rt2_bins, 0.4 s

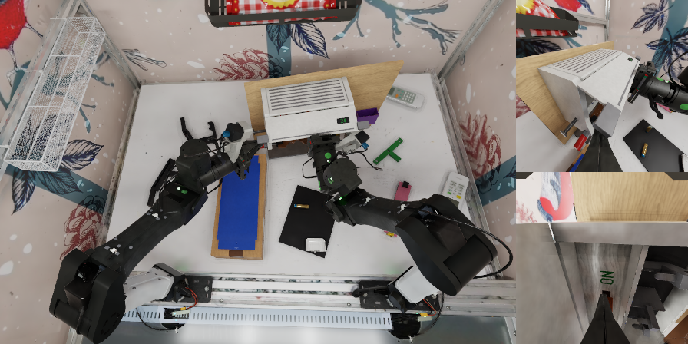R 414 -84 237, 97 17 17, 17 4 -99, 0. L 343 60 232, 59 -79 -18, -80 -60 2, 0. Camera 0 5 853, 39 8 -92, 3 -100 -8

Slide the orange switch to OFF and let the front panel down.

0 127 136 128 128 128 128 255 128 128 128 128 128 128 255
